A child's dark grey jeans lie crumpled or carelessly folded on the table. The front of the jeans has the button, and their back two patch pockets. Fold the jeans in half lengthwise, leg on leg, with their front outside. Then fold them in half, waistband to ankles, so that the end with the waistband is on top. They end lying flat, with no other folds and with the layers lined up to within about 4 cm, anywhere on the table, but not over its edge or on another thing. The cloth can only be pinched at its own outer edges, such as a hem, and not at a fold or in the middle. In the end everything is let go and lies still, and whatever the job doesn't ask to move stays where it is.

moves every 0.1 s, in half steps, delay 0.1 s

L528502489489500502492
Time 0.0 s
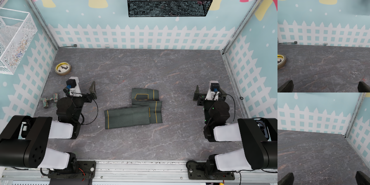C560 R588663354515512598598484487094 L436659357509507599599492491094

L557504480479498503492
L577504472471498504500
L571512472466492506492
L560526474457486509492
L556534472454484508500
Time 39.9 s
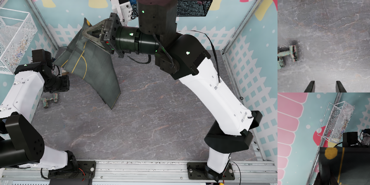C560 R466567333404510527520592534011 L413662348496595532599500514031

R498506501
R497514503
R495516504
R495514504
R495514504
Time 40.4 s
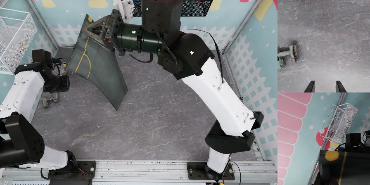C560 R466565332404508528518592535011 L413662348496595532599500514031

R495514504
R497514503
R495512504
R495510504
R497510503
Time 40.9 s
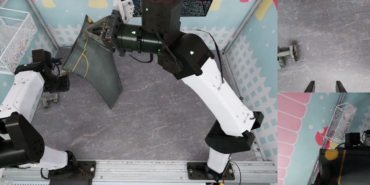C560 R466565332404509528519592534011 L413662348496595532599500514031

R497508503
R497508503
R497508503
R497506503
hold
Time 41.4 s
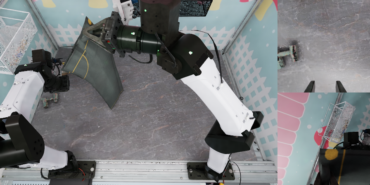C560 R466567333404511527520592533011 L413662348496595532599500514031

R500496500
R500496500
R500496500
R500496500
hold
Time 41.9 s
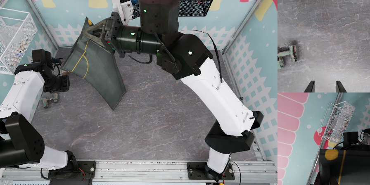C560 R466567333404511527520592533011 L413662348496595532599500514031

hold
R500496500
hold
hold
hold
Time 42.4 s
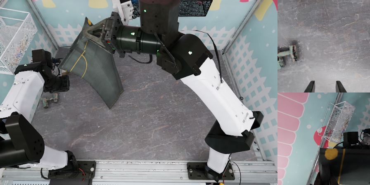C560 R466567333404511527520592533011 L413662348496595532599500514031

hold
hold
hold
hold
hold
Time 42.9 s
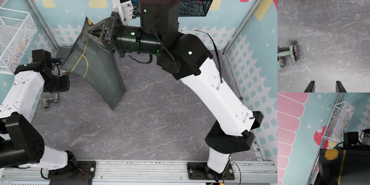C560 R466567333404511527520592533011 L413662348496595532599500514031

hold
hold
hold
hold
hold
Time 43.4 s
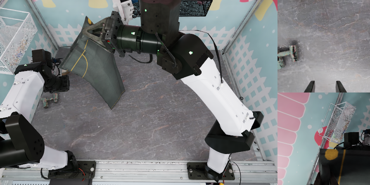C560 R466566332404510527520592534011 L413662348496595532599500514031

hold
hold
hold
hold
hold
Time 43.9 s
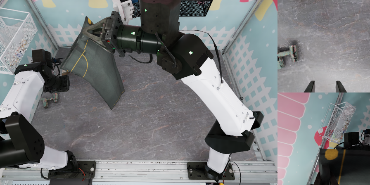C560 R466566332404510527520592534011 L413662348496595532599500514031

hold
hold
hold
hold
hold
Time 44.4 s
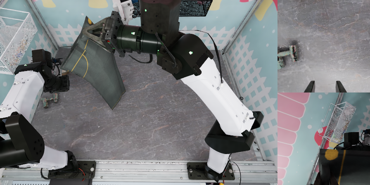C560 R466566332404510527520592534011 L413662348496595532599500514031

hold
hold
hold
hold
hold
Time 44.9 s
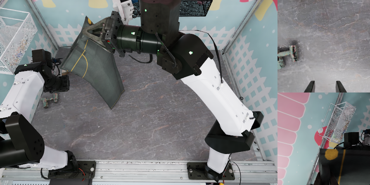C560 R466566332404510527520592534011 L413662348496595532599500514031

hold
hold
hold
hold
hold
hold
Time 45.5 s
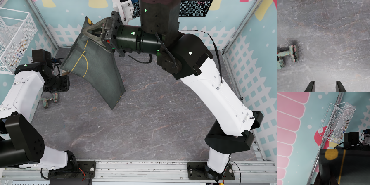C560 R466566333404510527520592534011 L413662348496595532599500514031

hold
hold
hold
hold
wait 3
R504530499500502497490
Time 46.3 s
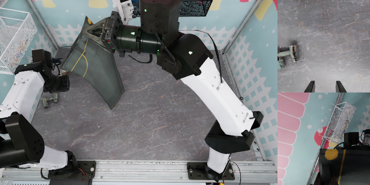C560 R466566333404510527520592534011 L413662348496595532599500514031

R511560498499504493490
R516572494498504491490
R525552489502506496490
R531534486508506501490
R531528486508506501490
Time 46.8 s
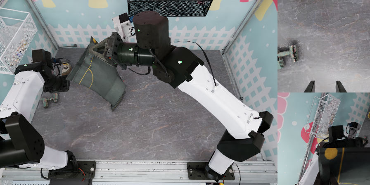C560 R466584333406521527529591529011 L413662348496595532599500514031

R530534489508506501490
R528542489507508499490
R526544490504508499490
R527548492503508497490
R527548495506508498490
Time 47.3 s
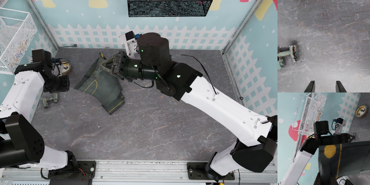C560 R470599332408526530535590527011 L413662348496595532599500514031

R527546492506506498490
R528550489500506497490
R529552491497506497490
R529546491496506498490
R536550490493508498490
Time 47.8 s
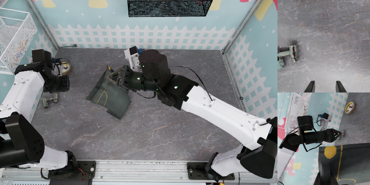C560 R474616330411533531541588524011 L413662348496595532599500514031

R545552490490510498490
R548548488489510499490
R555546487489512499490
R561548484487514498490
R565548483487514498490
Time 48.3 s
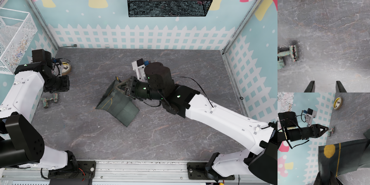C560 R481627328414539532545587518011 L413662348496595532599500514031

R569548485485514498490
R571552483485514498490
R571554483483512496490
R569558479483512496490
R570560476483510496490
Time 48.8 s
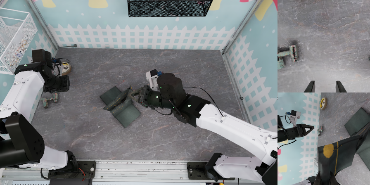C560 R494638326418544536550586507011 L413662348496595532599500514031

R568562475480510496490
R568562472480508496490
R568562472480508496490
R566566469479506494490
R567570468478506496490
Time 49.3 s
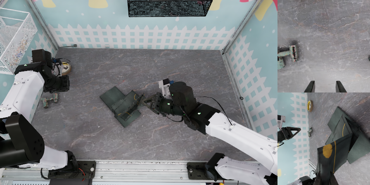C560 R507649324422550538553585496011 L413662348496595532599500514031

R567572468476506494490
R568576465476506494490
R566574463476504494490
R566576460476504494490
R566576460478502493490
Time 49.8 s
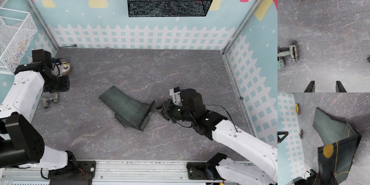C560 R520661321426556538554582484011 L413662348496595532599500514031

R567576458478502493490
R565576456479500492490
R560574456479500492490
R541558459483496493490
R535550461486496493490
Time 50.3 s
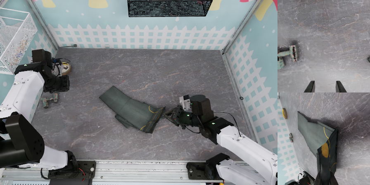C560 R532672318430562536556578474011 L413662348496595532599500514031

R531544462488496495490
R532546464488498495490
R529544464488498495490
R524540463489498496490
R521534466489498496490
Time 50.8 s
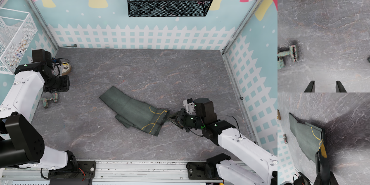C560 R538678317432565536558576472011 L413662348496595532599500514031

R518532466489498496490
R518530469489498496490
R516532467489498496490
R516534467487498498490
R512530465487498498490
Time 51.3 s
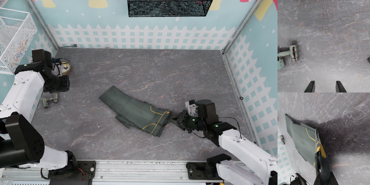C560 R541680316434566536560575472011 L413662348496595532599500514031

R509524468489498499490
R505522469489498499490
R505520469487498501490
R505520469487498501490
R503520470487498501490
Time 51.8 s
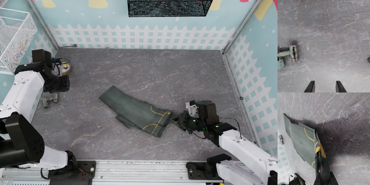C560 R542681316434566536560575472011 L413662348496595532599500514031

R503518473489498499490
R501512483492498499490
R501506492
R499502496
hold
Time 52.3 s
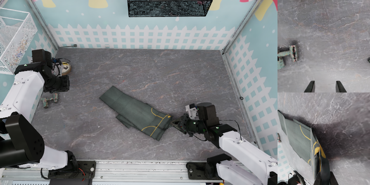C560 R542683312434568532560574469011 L413662348496595532599500514031

hold
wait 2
R500500500502500499514 L528500489498504501500
L557502480497508500500
L579502468497512500500
R503500503500502500491 L559500470497508500500
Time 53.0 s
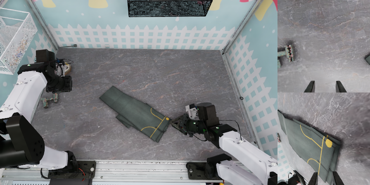C560 R542683312434568531560574469023 L418662348497595532600500510031

R501500502500502500504 L555498468497506500500
R501500502500502500508 L559500464496506501500
R500500500500500500507 L575506455494508502500
L555504463496506501500
R513484499500502500505 L551502464496504501500
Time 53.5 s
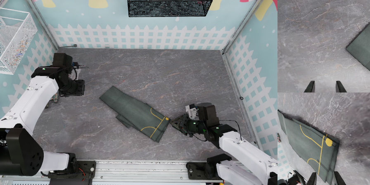C560 R542684312434568531560574469027 L433662343501595531600499500031

R523468496500502500505 L555504463494504502500
R530454492 L574504457494508502500
R519458494 L552504462493504501500
R526462493499494496500 L545504463494502502505
R540466494495494491500 L549504462494502502505
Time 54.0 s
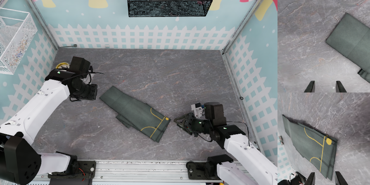C560 R548678312436568534560573467031 L446662339503595530600499493033

R554458498497496487500 L568504456494508502500
R536464495499494490500 L548504463494504502500
R540476494497492484500 L543504465495502504500
R553484496493494477500 L549504465495504504500
R573478510493498471500 L566504460495508504500
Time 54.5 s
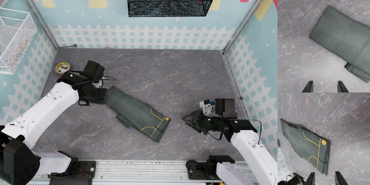C560 R557673313442573535565568466031 L458662334505596528599499486036

R555482508497498476500 L547504469495504504500
R556488504496496474500 L544504475494502505500
R565488501495498470500 L552502478495502504500
R583478515497500466500 L570500473497506505500
R562482513499498474500 L550500478498504504500
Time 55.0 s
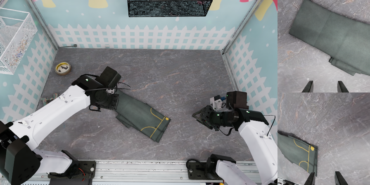C560 R569670316455582535574556463031 L472663327507596525598499478036

R560486508498496473500 L547500478497504505500
R566486506495496470500 L551500476497504505500
R583478515497498466500 L570500473497508505500
R563482514499498474500 L550502478497504505500
R563484511499496472500 L545502479497504505500
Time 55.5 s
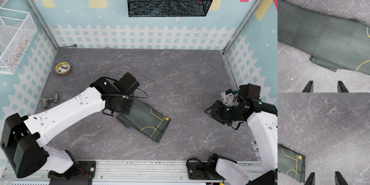C560 R583666320471589536582543462031 L486663322509597523595498470036

R567484510498496470500 L550500475498504507500
R585478518498498464500 L567500470498508507500
R564482516500498473500 L548502476497506505500
R566482514499496472500 L516504488498500507500
R573480516499496469500 L492502497498496507500
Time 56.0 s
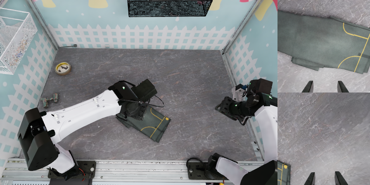C560 R595664322486592536588528462031 L499664317510597521593498464036

R584474523502498466500 L489500499500496506500
R567478519502498472500 L490500501500496506500
R558482518502496475500 L490500501500496506500
R553482518501496477500 L493500501
R553482520503496479500 L494502502
